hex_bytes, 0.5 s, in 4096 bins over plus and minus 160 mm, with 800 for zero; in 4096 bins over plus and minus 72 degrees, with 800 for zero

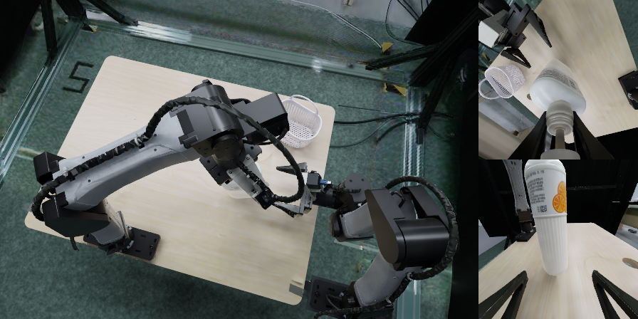R 99 729 178, -98 4 22, 22 2 98, 92. L -7 578 181, 11 99 4, -78 11 -62, 35. Camera 833, 0 95 32, 100 0 0

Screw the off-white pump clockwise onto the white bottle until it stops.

8008008008008008000287E882E99E7A57E07F6B24
